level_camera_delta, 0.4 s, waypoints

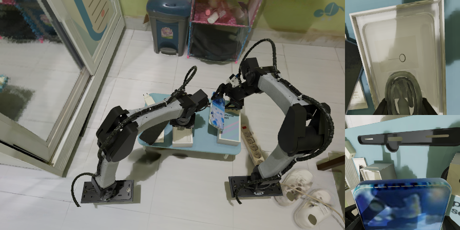R 212 719 462, -56 82 8, 80 56 -19, 83. L 39 774 381, -1 98 20, 99 4 -13, 37. Camera 1061, 0 87 48, 100 0 0

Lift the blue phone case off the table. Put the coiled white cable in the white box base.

R490464508516500546489 L503519501503502496491
